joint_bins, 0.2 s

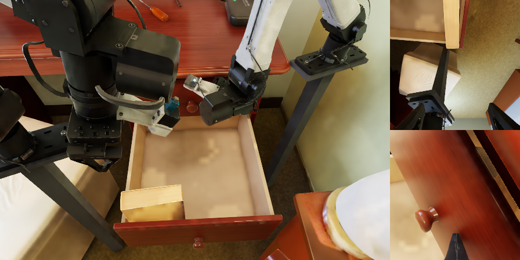R joints 97 136 56 -4 57 43, 98 -60 321, 82 16 -55, 49 -69 54, 0. L joints -123 87 61 -75 3 -18, -120 230 509, 5 18 -98, -97 26 -1, 81. Camera -391 180 842, 57 -24 -79, -39 -92 0

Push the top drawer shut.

127 127 125 133 128 124 0 128 128 128 128 128 128 217
